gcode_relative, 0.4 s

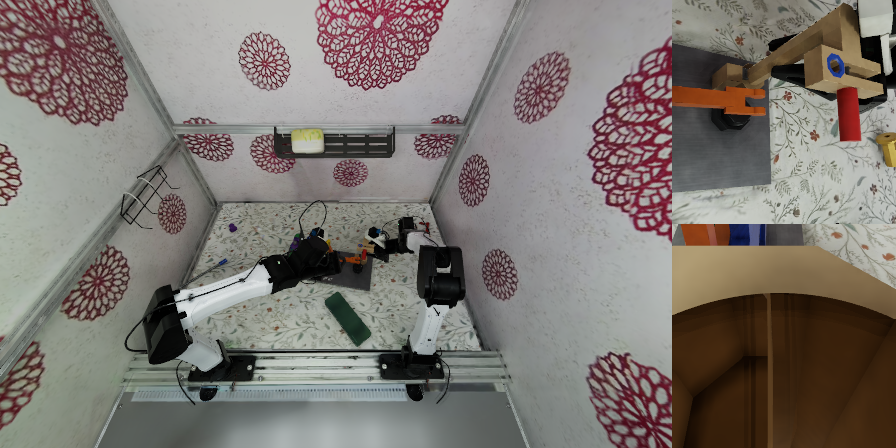R 392 -185 102, 18 85 -49, 98 -21 0, 20. L 273 -69 216, 50 -59 -64, -20 -79 58, 40. Camera -118 -61 887, 64 -1 -77, -1 -100 0

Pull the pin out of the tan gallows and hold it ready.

T1 G91 G1 X0.0 Y0.0 Z0.0 A0.0 B0.0 C0.0 S0.0
T2 G91 G1 X11.8 Y-15.4 Z-3.4 A-2.4 B2.8 C-0.4 S40.4
